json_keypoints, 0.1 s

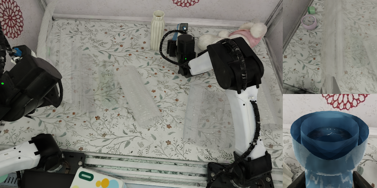R 582 -118 46, 95 7 -31, 8 -100 1, 71. L 151 290 242, 67 17 -73, 30 -95 5, 4. Camera -121 3 692, 52 4 -85, 8 -100 0
{"right": {"points": [468.4, -126.0, 83.0, 578.8, -72.4, 45.3, 585.7, -163.2, 46.5]}, "left": {"points": [71.2, 269.5, 329.1, 154.8, 278.1, 242.5, 147.6, 301.4, 241.3]}}

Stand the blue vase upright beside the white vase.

{"right": {"points": [458.2, -124.0, 99.9, 569.8, -70.0, 67.2, 576.7, -160.5, 67.3]}, "left": {"points": [71.3, 269.4, 329.1, 154.3, 280.1, 242.5, 148.3, 299.2, 241.5]}}
